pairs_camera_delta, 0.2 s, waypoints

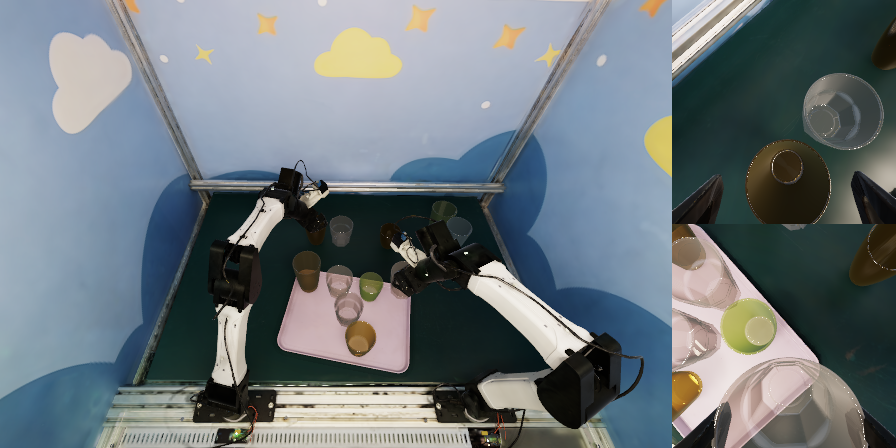R 194 143 806, -31 29 91, 78 -47 42, 83. L -71 -26 987, 45 18 87, 65 60 -46, 94. Camera 879, 2 -64 -77

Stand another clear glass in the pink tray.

R: position x=-2 y=-10 z=-8 rotation rx=+2.5 ry=-1.1 rz=+0.3 grip=-13 | L: position x=+1 y=+3 z=+0 rotation rx=-0.1 ry=+1.4 rz=+0.7 grip=-1
